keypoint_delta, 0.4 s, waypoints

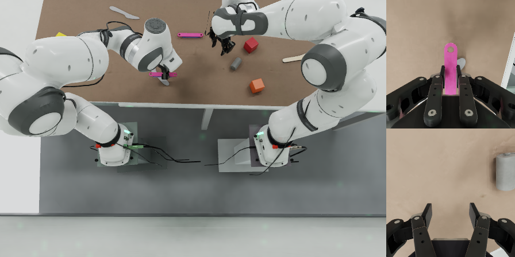R 133 956 618, -11 99 -13, 67 -3 -75, 61. L -117 962 489, 0 100 0, -1 0 -100, 21. Camera 1028, 1 97 22, 100 -1 0

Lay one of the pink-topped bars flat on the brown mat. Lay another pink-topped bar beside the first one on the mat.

R544493466475495477512499496 L500500500501500521500500480
